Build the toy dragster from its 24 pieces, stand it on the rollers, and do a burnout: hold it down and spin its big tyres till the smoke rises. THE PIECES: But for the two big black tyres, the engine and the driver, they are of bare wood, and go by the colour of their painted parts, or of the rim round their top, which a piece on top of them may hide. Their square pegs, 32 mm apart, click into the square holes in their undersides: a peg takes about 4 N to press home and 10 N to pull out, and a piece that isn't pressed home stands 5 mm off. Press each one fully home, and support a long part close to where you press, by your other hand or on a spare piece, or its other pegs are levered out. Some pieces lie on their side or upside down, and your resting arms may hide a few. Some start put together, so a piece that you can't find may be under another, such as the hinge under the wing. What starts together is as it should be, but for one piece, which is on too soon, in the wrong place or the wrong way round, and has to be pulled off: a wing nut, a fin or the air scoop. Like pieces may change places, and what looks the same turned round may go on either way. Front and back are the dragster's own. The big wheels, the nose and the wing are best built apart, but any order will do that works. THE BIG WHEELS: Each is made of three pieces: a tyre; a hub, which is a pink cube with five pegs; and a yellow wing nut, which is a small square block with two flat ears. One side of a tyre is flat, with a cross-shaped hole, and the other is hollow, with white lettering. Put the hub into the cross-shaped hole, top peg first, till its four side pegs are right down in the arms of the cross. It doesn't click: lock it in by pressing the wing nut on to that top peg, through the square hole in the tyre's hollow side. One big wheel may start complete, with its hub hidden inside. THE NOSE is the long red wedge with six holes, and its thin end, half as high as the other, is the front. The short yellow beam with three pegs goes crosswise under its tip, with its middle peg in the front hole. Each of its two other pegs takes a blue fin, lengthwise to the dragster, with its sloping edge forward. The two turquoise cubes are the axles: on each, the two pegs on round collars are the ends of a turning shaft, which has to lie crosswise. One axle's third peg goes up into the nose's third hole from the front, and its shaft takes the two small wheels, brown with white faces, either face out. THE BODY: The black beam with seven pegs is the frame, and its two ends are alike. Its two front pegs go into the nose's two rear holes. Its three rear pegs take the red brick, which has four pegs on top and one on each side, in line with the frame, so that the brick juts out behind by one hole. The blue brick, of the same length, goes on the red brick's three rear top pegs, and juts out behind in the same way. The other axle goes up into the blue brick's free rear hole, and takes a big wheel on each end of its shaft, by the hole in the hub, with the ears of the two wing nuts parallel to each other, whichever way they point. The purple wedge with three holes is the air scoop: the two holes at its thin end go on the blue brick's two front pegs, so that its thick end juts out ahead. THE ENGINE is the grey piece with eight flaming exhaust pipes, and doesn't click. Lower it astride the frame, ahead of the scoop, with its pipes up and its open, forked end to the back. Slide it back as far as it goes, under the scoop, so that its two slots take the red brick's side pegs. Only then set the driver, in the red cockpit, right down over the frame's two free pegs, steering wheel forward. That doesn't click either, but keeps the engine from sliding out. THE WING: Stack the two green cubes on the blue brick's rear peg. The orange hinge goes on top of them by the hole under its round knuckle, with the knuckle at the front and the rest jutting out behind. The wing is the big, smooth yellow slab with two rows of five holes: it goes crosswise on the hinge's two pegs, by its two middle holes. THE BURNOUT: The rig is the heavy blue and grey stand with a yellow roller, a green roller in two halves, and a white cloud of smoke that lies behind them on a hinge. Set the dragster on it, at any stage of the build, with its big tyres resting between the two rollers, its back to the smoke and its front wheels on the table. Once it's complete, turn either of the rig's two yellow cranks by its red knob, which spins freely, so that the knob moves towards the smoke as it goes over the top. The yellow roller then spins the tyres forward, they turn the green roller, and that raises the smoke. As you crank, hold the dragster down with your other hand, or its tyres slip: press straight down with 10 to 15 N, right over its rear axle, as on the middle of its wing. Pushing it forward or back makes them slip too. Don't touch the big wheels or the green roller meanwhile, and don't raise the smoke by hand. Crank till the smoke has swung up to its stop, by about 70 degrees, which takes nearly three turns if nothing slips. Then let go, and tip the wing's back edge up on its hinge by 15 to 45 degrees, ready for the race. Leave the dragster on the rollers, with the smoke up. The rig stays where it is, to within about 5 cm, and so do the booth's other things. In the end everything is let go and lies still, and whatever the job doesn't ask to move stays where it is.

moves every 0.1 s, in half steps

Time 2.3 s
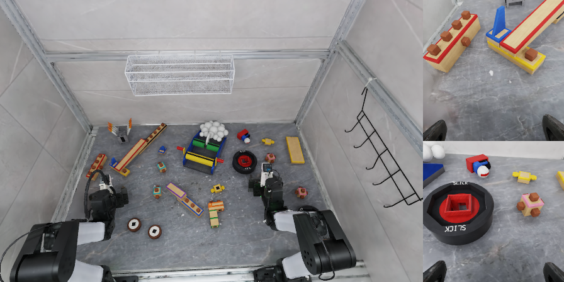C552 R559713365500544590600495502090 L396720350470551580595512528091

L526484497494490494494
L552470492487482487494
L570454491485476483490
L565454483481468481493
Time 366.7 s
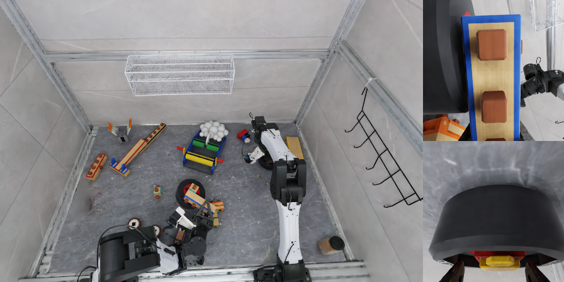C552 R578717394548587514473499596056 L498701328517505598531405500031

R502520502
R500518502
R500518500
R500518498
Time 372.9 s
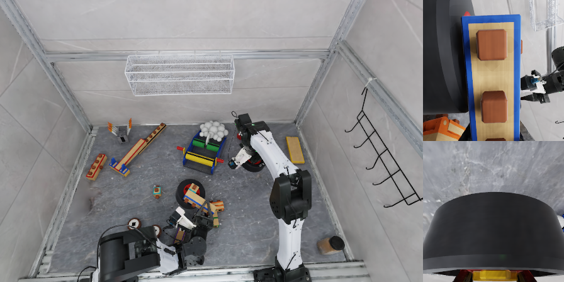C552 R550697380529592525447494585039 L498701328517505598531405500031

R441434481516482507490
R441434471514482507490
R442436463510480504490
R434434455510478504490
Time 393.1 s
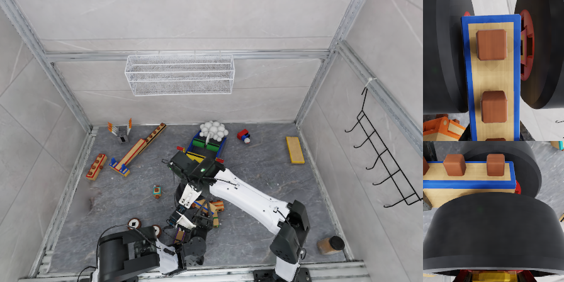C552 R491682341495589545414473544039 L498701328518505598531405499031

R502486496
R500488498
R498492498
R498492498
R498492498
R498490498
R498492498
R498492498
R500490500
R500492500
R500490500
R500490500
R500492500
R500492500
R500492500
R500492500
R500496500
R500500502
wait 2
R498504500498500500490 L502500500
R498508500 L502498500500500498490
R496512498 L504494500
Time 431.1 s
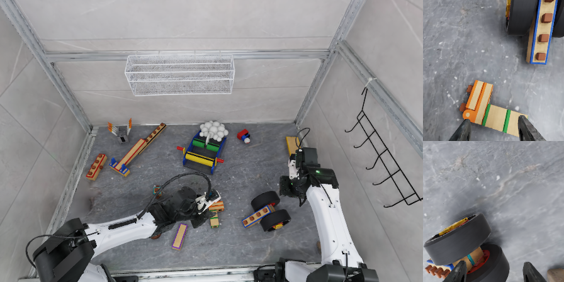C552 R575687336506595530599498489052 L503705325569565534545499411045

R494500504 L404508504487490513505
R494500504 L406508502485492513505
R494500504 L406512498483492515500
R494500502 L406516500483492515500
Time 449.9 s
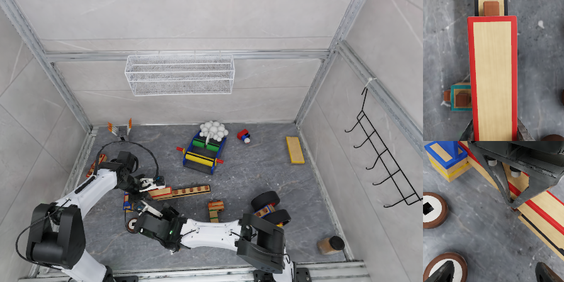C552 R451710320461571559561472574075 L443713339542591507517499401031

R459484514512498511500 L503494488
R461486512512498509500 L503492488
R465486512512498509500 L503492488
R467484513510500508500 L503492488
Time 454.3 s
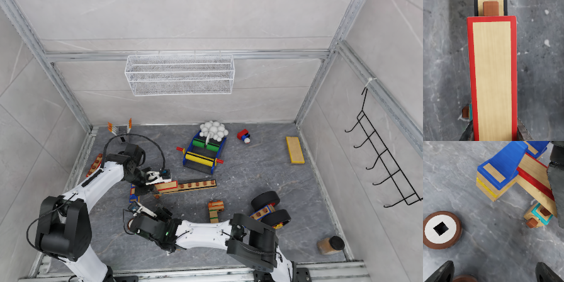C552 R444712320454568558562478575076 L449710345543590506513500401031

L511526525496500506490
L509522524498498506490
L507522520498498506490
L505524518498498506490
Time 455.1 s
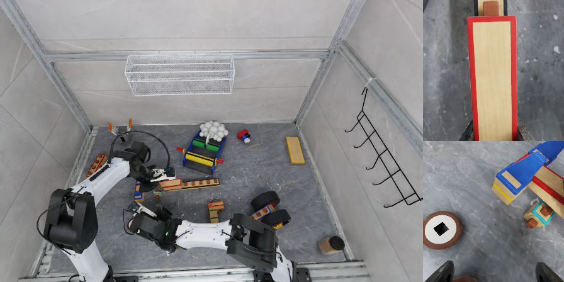C552 R444712320454568558562478575076 L452711349543590505511500401031

L496538510498496506490
L496540506496496506490
L494540504496496506490
L494538502496496508490
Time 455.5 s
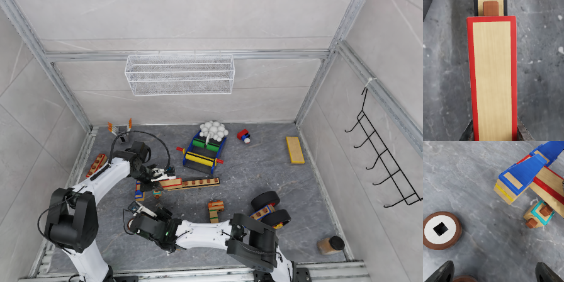C552 R444712320455568558562477575076 L453712350543590506511501401031

L494536502494496508490
L494534502494496508490
L492534502496496508490
L494532502496496506490
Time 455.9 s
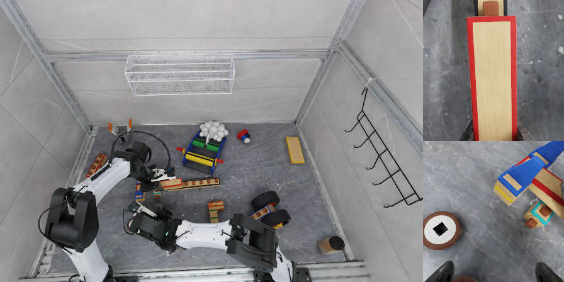C552 R444712320455568558562477575076 L453712350543590506511501401031

L492532502496496506490
L492532502496496506490
L492532502496496508490
L492532502496496508490
L492532502496496506490
L492532502496496506490
L492532502496496508490
L492532500496496508490
L492532500494496508490
L494532500496496506490
L494532500496496506490
L494532500496496506490
L494530500496496506490
L494530500496496506490
L494528500496496506490
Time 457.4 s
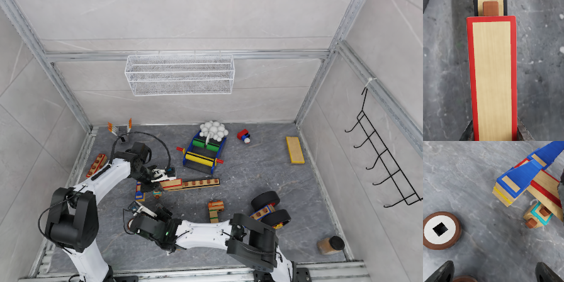C552 R444712320455568558562477575076 L453713350543590506512501401031

L494526502496498506490
L494524502496498506490
L494524502496498506490
L494522502498498504490
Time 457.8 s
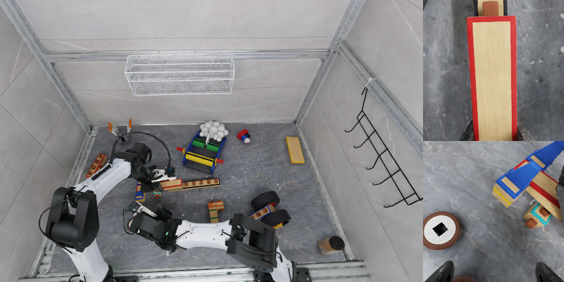C552 R444712320455568558562477575076 L453714350543590506512501401031

L494520502498498504490
L494522502498498506490
L494520502498498506490
L494520502498498506490
L494520500496498506490
L494520502496498506490
L494520502498498506490
L494520502498498506490
L494520502496498506490
L494520502498498504490
L492520502
L492520502500498502490
L492520502
L492518502
L494512504500500500490
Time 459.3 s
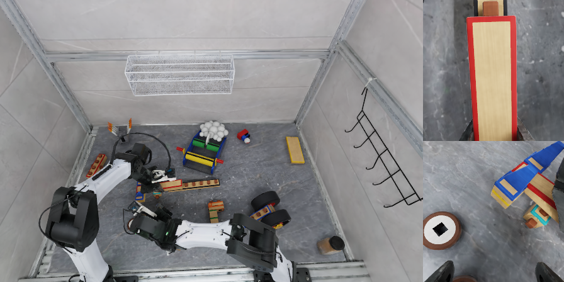C552 R444712320455568558562477575076 L453714350543590506512500401031

L494512504
L496512502
L496512502
L496512502
L496512502
L496512502
L496512502
L496510502
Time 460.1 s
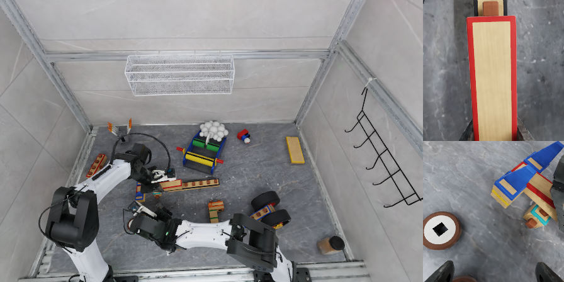C552 R444712320455568558562477575076 L452715350543590506512501401031

L498508500
L498508500
L500508498
L500508498
L500508498
L500508498
L500508498
L500508498
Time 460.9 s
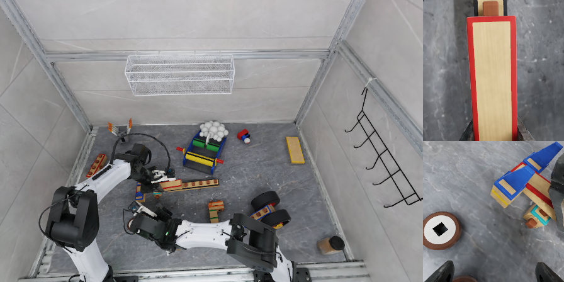C552 R444712320455568558562477575076 L452716350543590506512501401031

L500504500
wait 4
L500500502
L500502502
L500504502
L500504502
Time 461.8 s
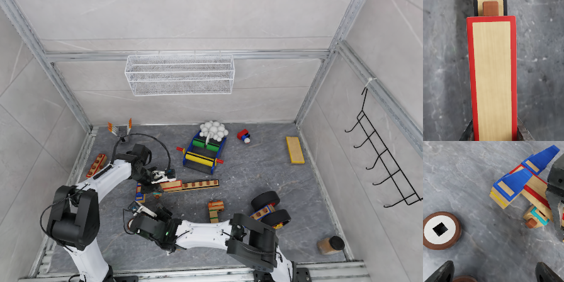C552 R444712320455568558562477575076 L452716350543590505512500401031

L498506500
L498508498
L498512496498500502490
L498514496
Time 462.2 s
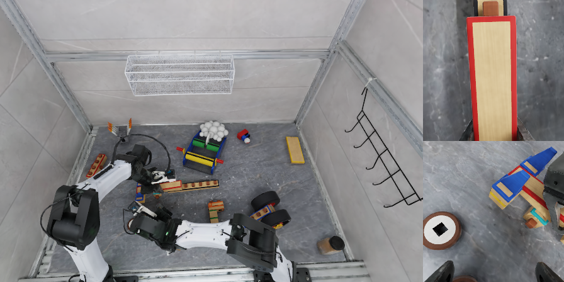C552 R444712320455568558562477575076 L452717350543590505512500401031

L496518494496500502490
L494524490494498504490
L493526488494498506490
L491526488492498506490
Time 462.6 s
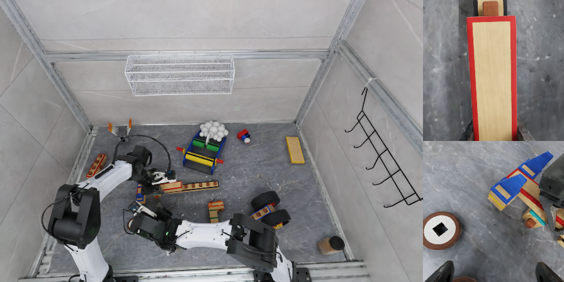C552 R444712320455568558562477575076 L452719350543590505512500401031

L485538477488498509490
L479548469483498513490
L479550469483498513490
L479546473485498513490
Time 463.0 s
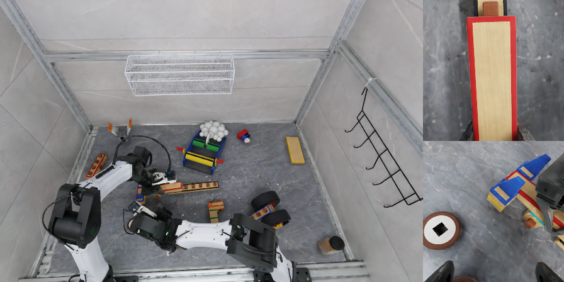C552 R444712320455568558562477575076 L452720349543590505512499401031

L487530483492498508490
L494514494498498504490
L502498502502500500490
L507484512508500496490
L507484512508500496490
L507484512508500496490
L504490508506500496490
L502494506504500498490
L502498504
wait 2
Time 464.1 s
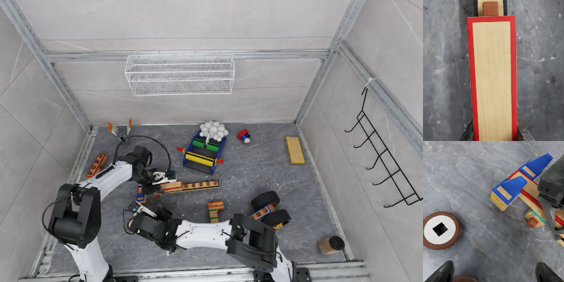C552 R444712320455568558562477575076 L452720351544590506512501401031

L498498496
L500498496
L500498496
L498498496
L500498496
L500498496
L500498496
L500498496
L500498496
L500498496
L498498496
R502506496494494496500 L498470490496500502490
R502512494490488492500 L497442486492500502490
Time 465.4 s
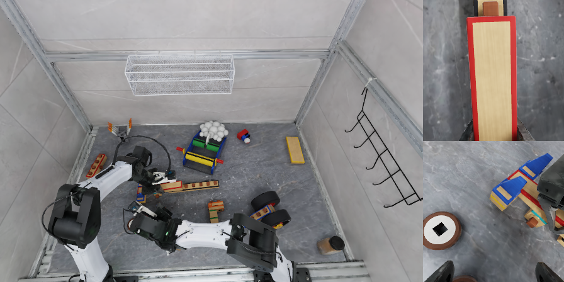C552 R444712320455568558562478575076 L452719350543590505512500401031

R504516492484482489500 L490418490492498502490
R505520488483478487500 L484400497498494500490
R497514484481472487500 L464400502500488500490
R489506479482468489500 L444410501498484500490
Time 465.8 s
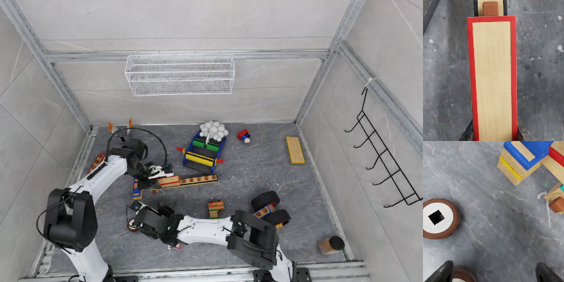C552 R446715320455575549555480581076 L449708351543590506515500401031

R481498479482466491500 L434418503496480502490
R477492481486472495500 L452440500496486502490
R475492481486470495500 L448448502498484502490
R477500481484468493500 L438454505498482502490
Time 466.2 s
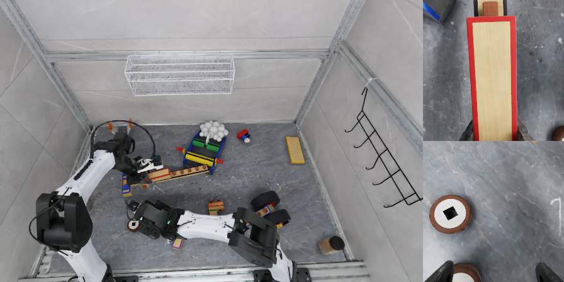C552 R444714319451578539544484588076 L440701353543590509525498403031

R479504481484466491500 L430454509498478500490
R477508481480460489500 L423468519500476500490
R479516475479456485500 L431486521502478500490
R483518475481464487500 L455494514500486500490
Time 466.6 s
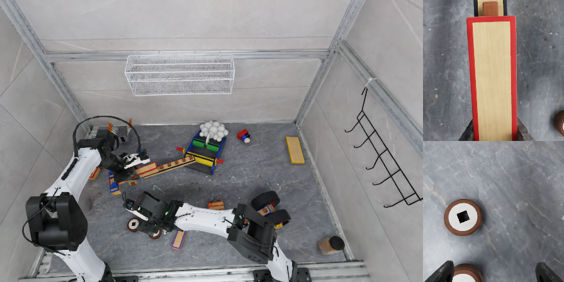C552 R441712319448581526530489595076 L428698356541590515537498407031

R485518471479460487500 L479492511502492500490
R485518469477456485500 L496490510506498502490
R475512473481454487500 L500490510
R473510475482456489500 L500490508
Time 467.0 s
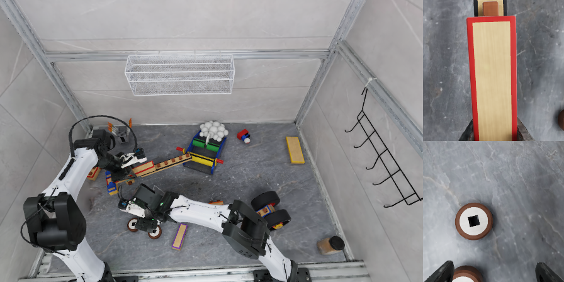C552 R437712319448584513514494599076 L426698357540590517539499408031

R477512473486460489500 L500492504
R481514473488462489500 L500492502
R487520473488468489500 L500492502
R489526475488474491500 L498492502
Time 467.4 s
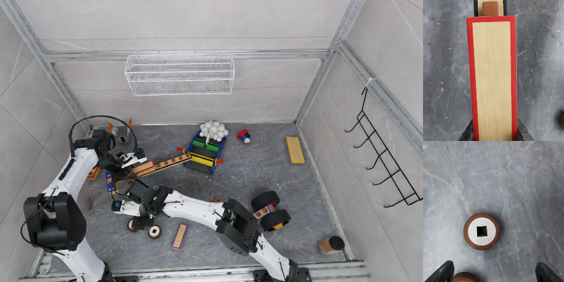C552 R433712318449586504499495600076 L426698357540590517539500408031

R493530478488482491500 L498490502
R495532480488486493500 L500490502
R493530482490490494500 L500490502
R491528484490492496500 L500490502
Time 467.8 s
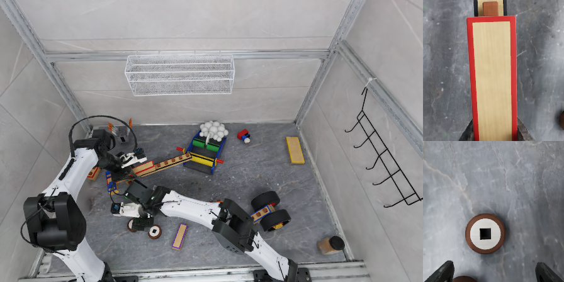C552 R432715317451587501495497600076 L426698357540590517539500408031

R489526483492492498500 L498490502
R491522482492492498500 L500490502
R493516482492492498500 L500490502
R493514484492494500500 L500490502
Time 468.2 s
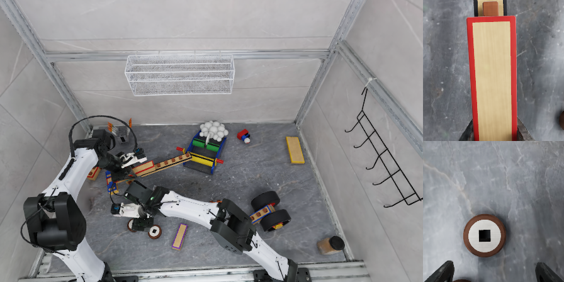C552 R432717317451587500495497600076 L426698357540590517539500408031

R493512486492494500500 L498490502
R493512484492494500500 L498490502
R493512484492494500500 L498490502
R493512484492494500500 L500490502
R493512484492494500500 L500492502
R493512484492494500500 L498492502
R493510488494494500500 L498490502
R496506492496496500500 L498492502
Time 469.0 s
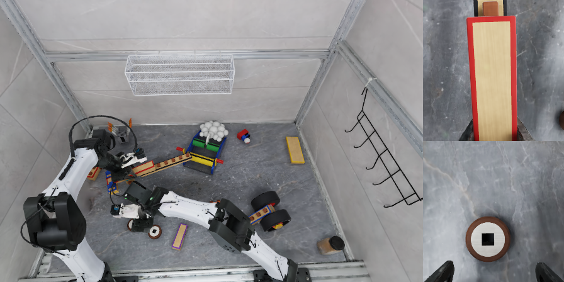C552 R431718316451587498494499600076 L426698357540590517539500408031

R500500494 L498492502
R500498496 L498490502
L498492502
L498492502
L498492502
L498490502
R494508490 L498492502
R489518483498498500500 L498492502
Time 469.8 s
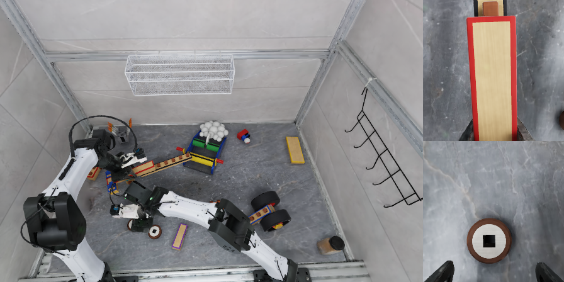C552 R431718316451587497493500600076 L426698357540590517539500408031

R483528481 L498492502
R479532481 L498492502
R479520485 L498492502
R480512493 L498492502
